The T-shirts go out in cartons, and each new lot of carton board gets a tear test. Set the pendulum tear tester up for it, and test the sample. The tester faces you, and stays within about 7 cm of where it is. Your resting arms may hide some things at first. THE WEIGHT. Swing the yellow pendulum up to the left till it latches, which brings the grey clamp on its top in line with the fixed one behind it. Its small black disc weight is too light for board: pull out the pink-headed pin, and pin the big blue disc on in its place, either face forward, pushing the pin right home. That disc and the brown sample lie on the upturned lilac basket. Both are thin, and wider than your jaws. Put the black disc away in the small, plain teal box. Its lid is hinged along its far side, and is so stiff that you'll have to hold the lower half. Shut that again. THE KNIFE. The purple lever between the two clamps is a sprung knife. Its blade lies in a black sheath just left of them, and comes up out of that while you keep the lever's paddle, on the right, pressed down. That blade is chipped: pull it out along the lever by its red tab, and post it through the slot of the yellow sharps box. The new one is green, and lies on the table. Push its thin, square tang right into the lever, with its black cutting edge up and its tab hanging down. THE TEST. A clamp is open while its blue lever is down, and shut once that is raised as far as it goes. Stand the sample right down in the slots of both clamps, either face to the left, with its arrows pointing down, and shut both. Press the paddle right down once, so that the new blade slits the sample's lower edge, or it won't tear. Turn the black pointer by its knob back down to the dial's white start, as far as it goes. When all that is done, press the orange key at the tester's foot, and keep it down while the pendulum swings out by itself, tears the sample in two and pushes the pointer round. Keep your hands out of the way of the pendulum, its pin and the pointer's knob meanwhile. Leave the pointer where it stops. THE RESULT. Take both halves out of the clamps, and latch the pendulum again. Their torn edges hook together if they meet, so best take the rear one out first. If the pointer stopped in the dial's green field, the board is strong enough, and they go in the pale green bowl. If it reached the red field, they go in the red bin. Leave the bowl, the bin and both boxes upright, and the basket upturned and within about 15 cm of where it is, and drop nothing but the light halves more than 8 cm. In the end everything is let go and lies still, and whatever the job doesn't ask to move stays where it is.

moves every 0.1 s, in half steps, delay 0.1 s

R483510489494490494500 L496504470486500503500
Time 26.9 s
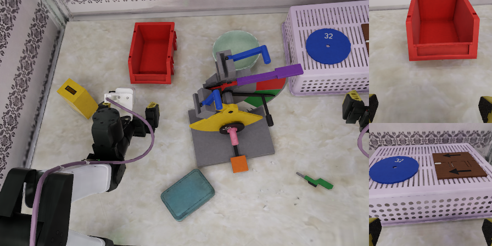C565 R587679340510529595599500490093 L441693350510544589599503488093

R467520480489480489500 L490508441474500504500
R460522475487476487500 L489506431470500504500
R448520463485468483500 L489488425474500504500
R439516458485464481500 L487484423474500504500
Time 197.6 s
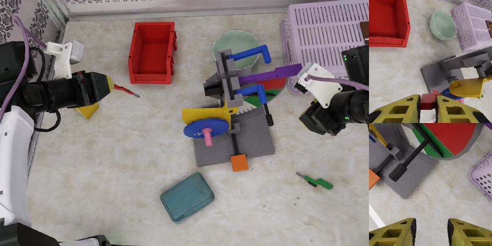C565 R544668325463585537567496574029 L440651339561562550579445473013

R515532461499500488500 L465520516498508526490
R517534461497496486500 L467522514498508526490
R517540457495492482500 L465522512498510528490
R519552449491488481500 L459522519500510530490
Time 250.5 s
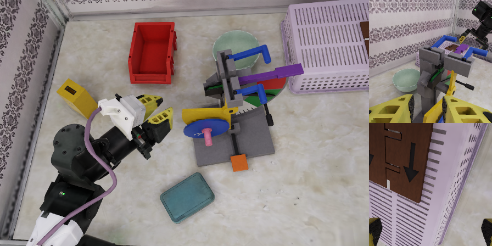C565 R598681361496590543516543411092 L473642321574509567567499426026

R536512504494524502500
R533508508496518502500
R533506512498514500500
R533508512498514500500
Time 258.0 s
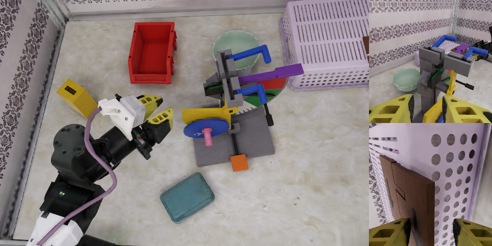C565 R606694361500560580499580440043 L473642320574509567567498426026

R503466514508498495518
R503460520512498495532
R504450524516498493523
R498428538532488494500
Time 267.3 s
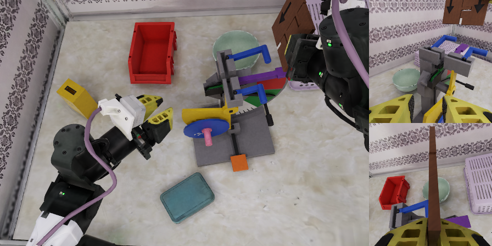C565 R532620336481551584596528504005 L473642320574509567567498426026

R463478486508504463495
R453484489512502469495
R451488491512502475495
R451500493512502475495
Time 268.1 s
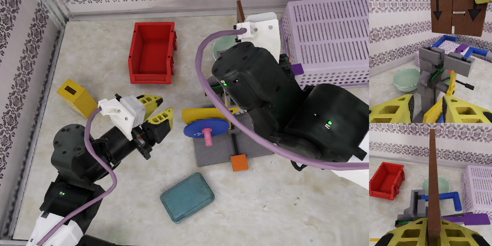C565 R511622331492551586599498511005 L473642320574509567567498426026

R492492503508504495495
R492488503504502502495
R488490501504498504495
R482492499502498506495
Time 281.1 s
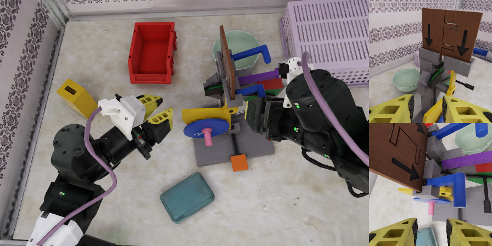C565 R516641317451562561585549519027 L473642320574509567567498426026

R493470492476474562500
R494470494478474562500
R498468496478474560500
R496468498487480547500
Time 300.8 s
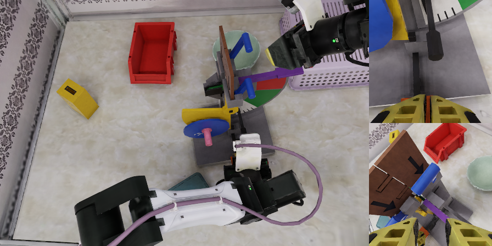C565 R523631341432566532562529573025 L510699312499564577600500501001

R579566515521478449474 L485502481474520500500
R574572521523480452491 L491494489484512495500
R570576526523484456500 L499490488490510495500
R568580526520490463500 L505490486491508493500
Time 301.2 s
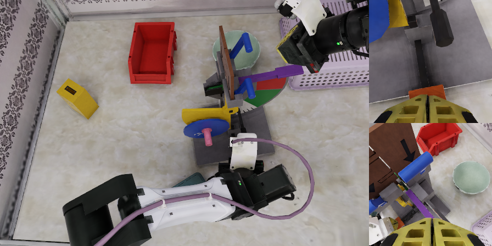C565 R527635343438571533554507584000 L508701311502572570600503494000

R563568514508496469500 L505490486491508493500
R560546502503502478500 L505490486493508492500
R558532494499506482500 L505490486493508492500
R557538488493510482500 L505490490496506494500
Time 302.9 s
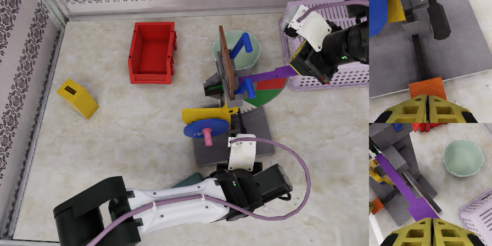C565 R535647344447578533552499585000 L508700309506574567600501490000

R502506494
hold
hold
R498496500
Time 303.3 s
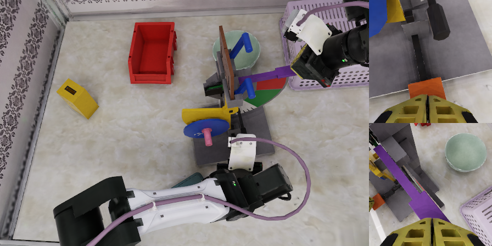C565 R536648343449580531552500585000 L508700309506574567600501490000

hold
hold
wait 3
R499510510502500502500
R501518516506500502500
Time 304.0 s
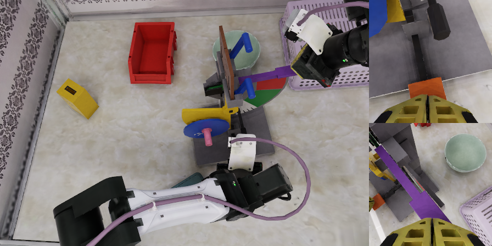C565 R536648343449580532552500585000 L508700309506574567600501490000

R503528518506500502500
R505530518508500501500
R505530514506502500500
R505536508502502498500
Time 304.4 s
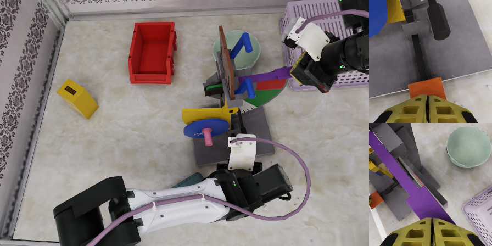C565 R536654342449580530552501585000 L508700309506574567600501490000

R504540504498502498500
R504548500494502496500
R502550498492502495500
R502550498492502495500
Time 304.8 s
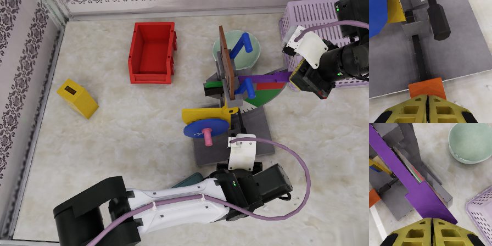C565 R537659342449581529552502585000 L508700309506574567600501490000

R502544500494502494500
R500540498494502496500
R500538498494502496500
R500542496490502495500
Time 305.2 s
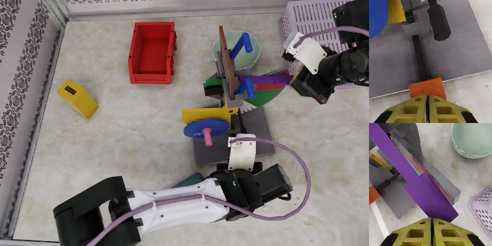C565 R537662340450582528553503585000 L508700309506574567600501490000

R500546494488502495500
R501550492486502495500
R501556490484502493500
R501556490484502493500
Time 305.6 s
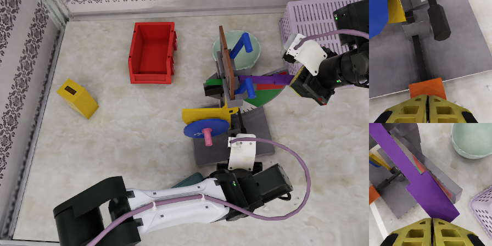C565 R537663340450581529553502585000 L508700309506574567600501490000

R501554492484502493500
R501554492484502493500
R501554492482502493500
R501554492482502493500
R501554492482502493500
R501554492484502493500
R501554492484502493500
R501554492482502493500
R499534492484500495500
R499516492486498499500
R500496498490498501500
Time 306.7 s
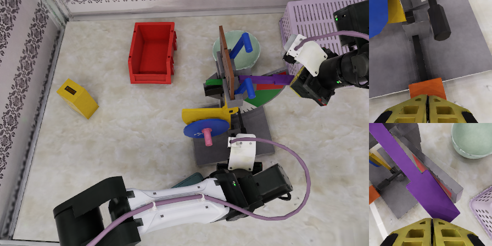C565 R537663340450581529553502585000 L508700309506574567600501490000

R497474508496498502500
R491454519504498506500
R490446527509498507500
R491450521502502506500
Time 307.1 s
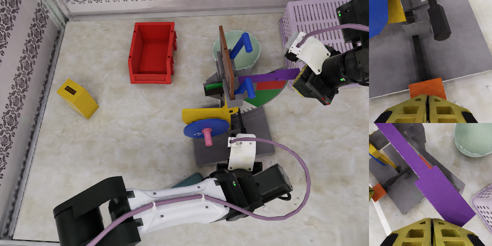C565 R537658338450582527552504585000 L508700309506574567600501490000

R495450512494504502500
R483454515487516513514
R473464514477526524506
R467474514472532534500
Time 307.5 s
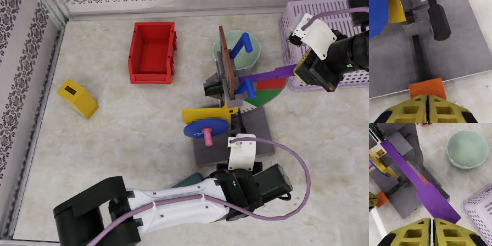C565 R537647340448579532555502584005 L508700309506574567600501490000

R461474521471534540500
R459470521471536542506
R455466523471538542506
R456464525473538544507
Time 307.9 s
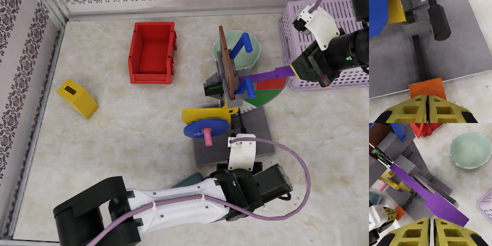C565 R534644340442575532566521572005 L508700309506574567600501490000

R458458527475538544505
R458456525475536544506
R457452521477536544500
R457448519477536544505
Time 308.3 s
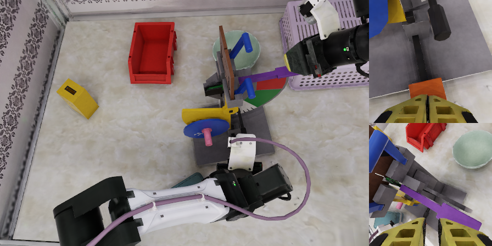C565 R532640342437570534574541553013 L508700309506574567600501490000

R457446515479536543500
R461444513479536543506
R462444508481536543500
R465446512481536541509
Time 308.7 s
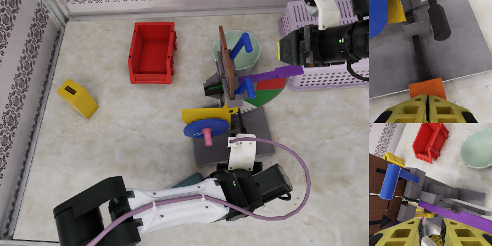C565 R528636343433563538574559533019 L508700309506574567600501490000

R465448512481536541508
R467450514481538541500
R469452514479538541500
R477462512488526529500
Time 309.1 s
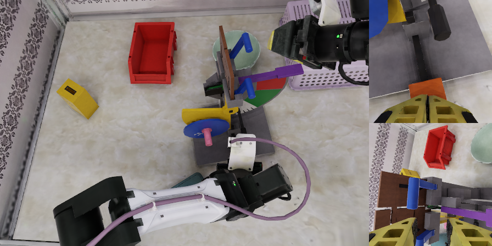C565 R524631342429556543566574513027 L508700309506574567600501490000

R483474509499512514500
R488486505504502504500
R488494501508498499500
R490494503508498499500
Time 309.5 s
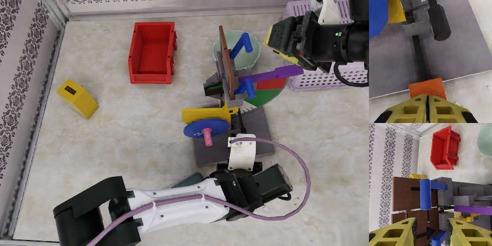C565 R522629341428554544562579505027 L508700309506574567600501490000

R490494505508498499500
R492490507508498499500
R493490509508500499500
R492490507508498499500
R493490509508498499500
R493490509508500499500
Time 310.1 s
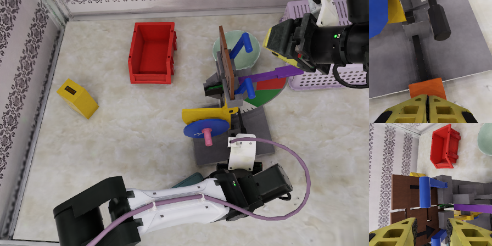C565 R522629341428554544562578505027 L508700309506574567600501490000

R495490508508500501500
R497490508506500502500
R499492508
R500496504
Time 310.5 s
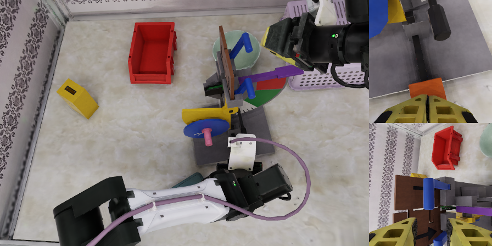C565 R521628341428553545562578507027 L508700309506574567600501490000

R500496504
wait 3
L506504502500502498500
L512510503502502496500
L512516503
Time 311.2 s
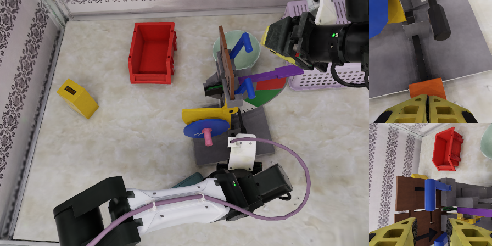C565 R521628341428552545561578508027 L508700309506574567600500490000

L510524501
R500504500 L506530502
R500504500 L506534502500504502500
R500506500 L506532502
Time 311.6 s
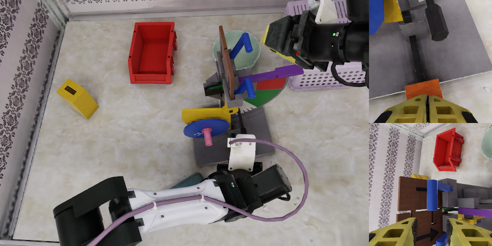C565 R521627341427552545561579508027 L508701309508573568599498490000

R500506500 L502534500498504506500
R500506500 L498536498497504508500
R498504500 L494540496497502510500
R498504500 L492540497497504510500
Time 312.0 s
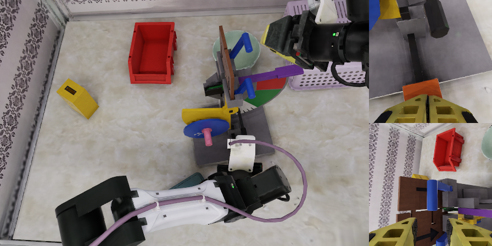C565 R521627341427552545561579508027 L508702309509573568599497490000

R500504500 L494536496497504508500
R500504502 L494532496497502508500
R500504500 L496530496497504510500
R500504500 L496530496497504510500
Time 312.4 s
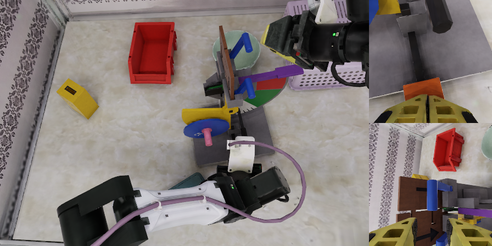C565 R521627341427552545561579508027 L508703309509573568599497490000

R500504500 L496530496497504510500
R500504500 L496530496497504510500
R498504500 L496526496497502508500
R498504500 L496516496496502506500
L496514496496502504500
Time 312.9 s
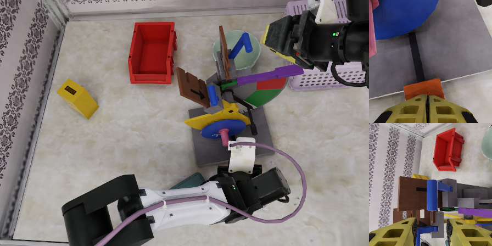C565 R521627341427552545561579508027 L508705310508573568599499490000

L496514494494502504500
L498514494494502504500
L497514492494502504500
L498514494494502504500
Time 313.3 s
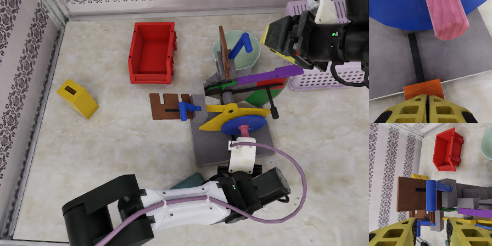C565 R521627342428552545561579508027 L508705310508572569599500489000

L498514494494502504500
L498514494494502502500
L497514492494502502500
L497514492494502502500
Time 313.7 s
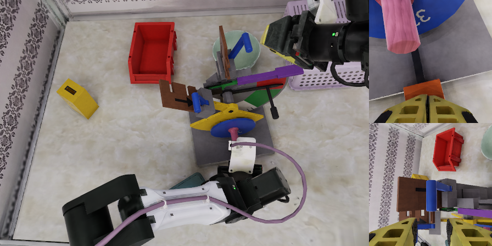C565 R521627342428552545561578508027 L508705310507572569599500489000

L497514492494502502500
L497514492494502502500
L497514492494502502500
L497514492494502502500
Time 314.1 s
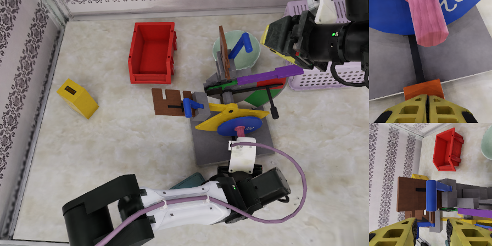C565 R521627342428552545561578508027 L508705310507572569599500489000

L495514492494502502500
L495514492494502502500
L495514492494502502500
L497514492494502502500
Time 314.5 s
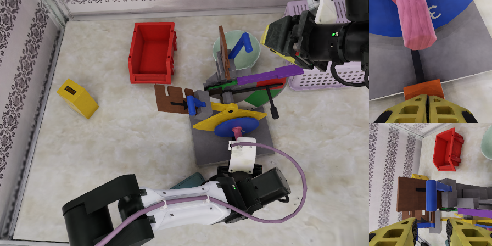C565 R521627342428552545561578508027 L508705310507572569599500489000

L497514492494502502500
L497514492494502502500
L495514492494502502500
L495514492494502502500
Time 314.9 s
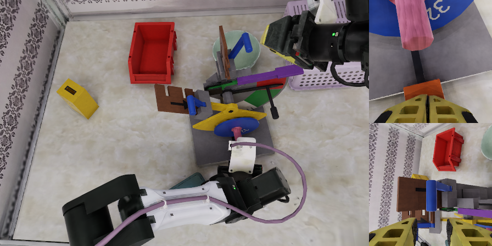C565 R521627342428552545561578508027 L508705310507572569599500489000

L495514492494500502500
L497514492494502502500
L497514492494502502500
L495514492494500502500
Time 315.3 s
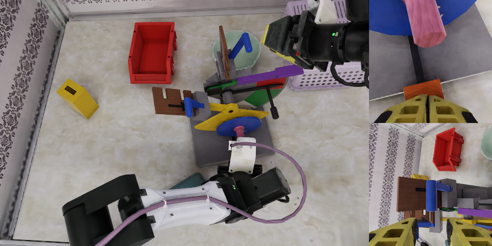C565 R521627342428552545561578508027 L508705310507572569599500489000

L495514492494500502500
L495514492494500502500
L496514494494500502500
L496514494494500502500
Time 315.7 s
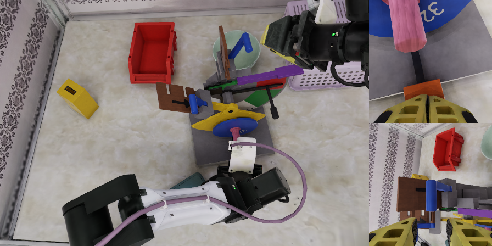C565 R521627342428552545561578508027 L508705310507572569599500489000

L496514494494500502500
L497514492494502502500
L497514492494502502500
L497514492494502502500
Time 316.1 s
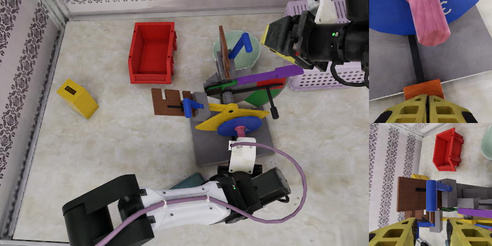C565 R521627342428552545561578508027 L508705310507572569599500489000

L497514492494500502500
L497514492494500502500
L495514492494500502500
L496514494494500502500
L496514494494500502500
L495514492494500502500
L497514492494502502500
L497514492494500502500
L495514492494500502500
L495514492494500502500
L496514494494500502500
L496514494494500502500
L496514494494500502500
L497514492494502502500
L497514492494502502500
L497514492494502502500
L495514492494500502500
L495514492494500502500
L495514492494500502500
L495514492494500502500
L496514494494500502500
L496514494494500502500
L495514492494500502500
L497514492494502502500
L497514492494502502500
L495514492494500502500
L495514492494500502500
L495514492494500502500
L496514494494500502500
R485504515504504502500 L483494487491500511500
R470506530506506502500 L469474482489502519500
R462512535506506502500 L464448470489498519500
R462518535506504502500 L461422462493494516500
R474508528506506502500 L470412464497492508500
R479506519506504502500 L485392479506490502514
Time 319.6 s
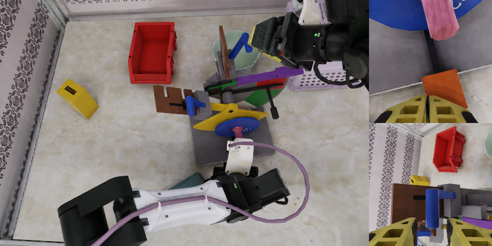C565 R515631345428552545562578508027 L503702307499576566599510489000

R477512514502500500500 L492378499516490497508
R475522512 L495366510524488496500
R481520511 L495384510522490495500
R489508509 L493384514524492494506
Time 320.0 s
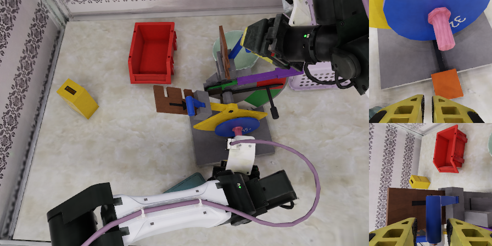C565 R512634346427553544562578508027 L503691306495573568599514492007

R495498508 L491380519524490494506
R497496508 L495364522528490492500
R497498508 L497374520525492488500
R496498506502502500491 L491372519525490490507
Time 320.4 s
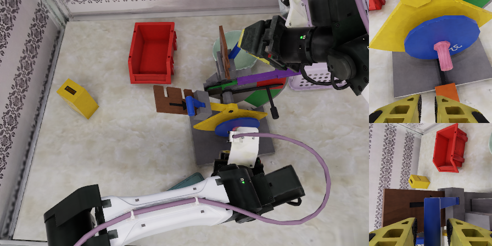C565 R511634346427553544562578508027 L504680308493567574599515495012

R498498506502500500491 L485370519526490492507
R498500504502500500495 L487358521528490492500
R498498504 L485384515522490493500
R506498502504498502500 L481384515522490493507
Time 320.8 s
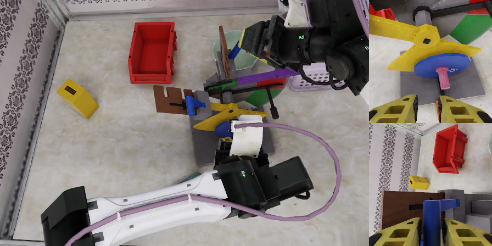C565 R511635347428552545562578508019 L504667311492561579599515499018

R514500499504494502500 L479378517524490494507
R520504499506492502500 L479364521526488492500
R516498493506490504500 L481386515522490495500
R524500496508492501500 L479392517522490497511
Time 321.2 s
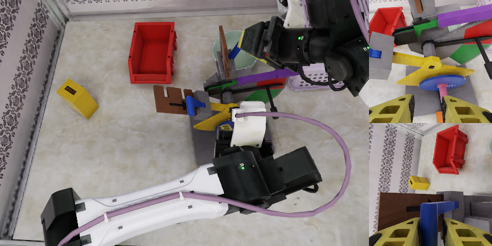C565 R511636347427551544561579510019 L505654313491555583599513502025

R532506496506494502500 L475396520522490501511
R538510498506496500500 L478384526524488500506
R534506494 L477404522520490503500
R532506492 L484410531522490501500
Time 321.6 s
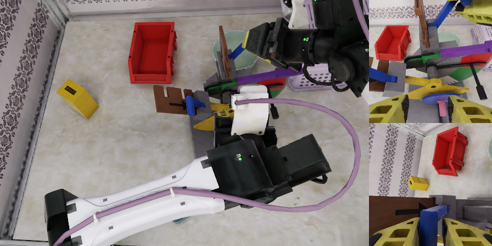C565 R514639349426550544560579512019 L505641316490548587599510506035

R529508490506496500500 L491414541522492499500
R529508490506498500500 L495414544522492495500
R531512490506498500500 L498412556525492488500
R527508490508498501500 L502416562527494482500
